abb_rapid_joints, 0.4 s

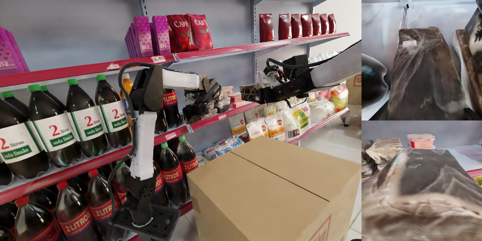R joints 19 100 73 8 -14 -4, 495 -88 658, 79 53 -30, 56 -83 -1, 70. L joints -23 110 97 -57 -47 -63, 442 243 600, 51 58 -64, 75 -66 -1, 76. Camera -252 -8 827, 87 40 -30, 36 -92 -18
T_ROB_R: MoveAbsJ [18.6,99.8,73.3,7.8,-14.3,-4.3], vmax, fine, tool0;
T_ROB_R: g_MoveTo 69.9;
T_ROB_L: MoveAbsJ [-23.2,110.2,97.0,-56.9,-46.8,-62.7], vmax, fine, tool0;
T_ROB_L: g_MoveTo 76.0;

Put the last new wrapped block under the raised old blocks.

T_ROB_R: g_MoveTo 29.7;
T_ROB_L: MoveAbsJ [-23.9,111.1,100.3,-60.1,-46.1,-63.3], vmax, fine, tool0;
T_ROB_L: g_MoveTo 91.8;
